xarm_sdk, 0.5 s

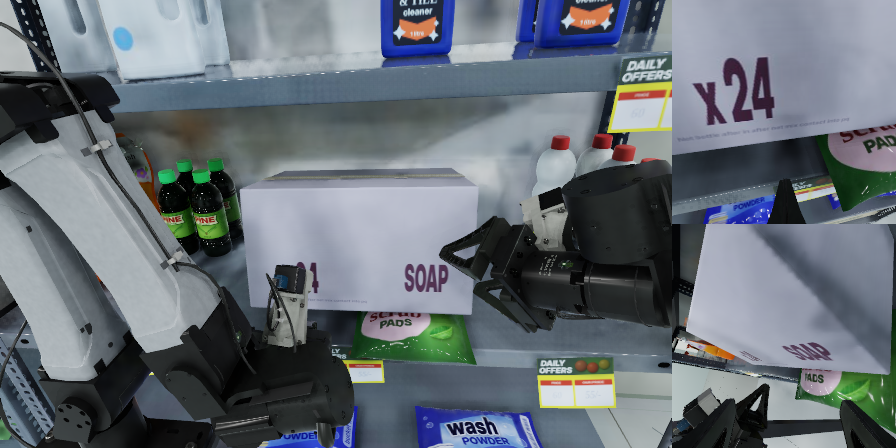R 154 -90 155, 68 64 -36, 16 -61 -78, 75. L 150 107 60, 95 -16 -26, -17 -99 1, 0. Camera -249 1 419, 89 14 -44, 13 -99 -6
right.set_servo_cartesian([153.5, -90.2, 155.1, -115.2, -31.0, -33.0])
right.set_gripper_position(690)
left.set_servo_cartesian([149.6, 107.2, 60.1, 177.5, -74.8, -7.2])
left.set_gripper_position(0)

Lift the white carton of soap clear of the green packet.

right.set_servo_cartesian([136.0, -51.8, 136.1, -107.0, -19.8, -49.0])
right.set_gripper_position(689)
left.set_servo_cartesian([154.8, 119.9, 47.3, 186.2, -80.5, -13.3])
